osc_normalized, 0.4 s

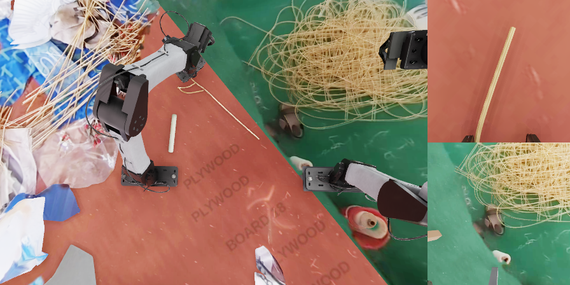R 272 -352 318, 49 1 -87, 1 -100 0, 92. L 388 189 15, 29 25 -92, 68 -73 2, 35. Camera -5 -6 844, 15 11 -98, 2 -99 -11

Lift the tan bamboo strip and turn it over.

[0.000, 0.000, 0.000, 0.000, 0.000, 0.000, -1.00, 0.090, -0.045, 0.080, -0.016, -0.077, 0.001, 0.27]
